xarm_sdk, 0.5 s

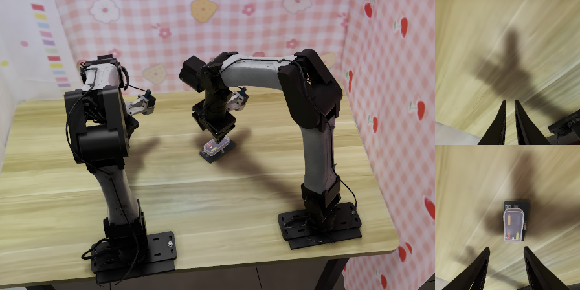R 278 -6 72, 8 8 -99, -84 -53 -11, 55. L 287 230 85, 3 -1 -100, -83 -56 -2, 16. Camera -480 116 980, 61 -11 -78, -18 -98 0
right.set_servo_cartesian([277.7, -6.5, 71.9, -173.6, 1.1, -57.8])
right.set_gripper_position(494)
left.set_servo_cartesian([287.3, 230.4, 84.7, -178.8, -1.3, -56.3])
left.set_gripper_position(141)

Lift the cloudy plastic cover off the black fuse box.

right.set_servo_cartesian([269.8, -8.7, 62.1, -175.8, 0.7, -58.2])
right.set_gripper_position(496)
left.set_servo_cartesian([280.9, 228.8, 79.1, -180.4, 0.2, -58.0])
left.set_gripper_position(139)
